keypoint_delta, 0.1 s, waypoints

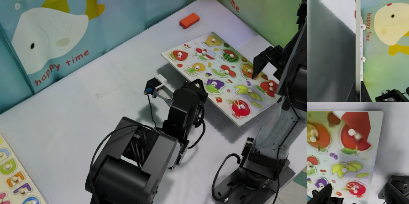R 287 740 492, -27 96 -8, 63 11 -77, 84. L 117 767 517, 36 27 89, 23 -95 20, 7. Camera 827, 0 86 52, 100 0 0

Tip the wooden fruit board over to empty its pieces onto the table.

R498501499498500502504500495 L500501500499502499501494501
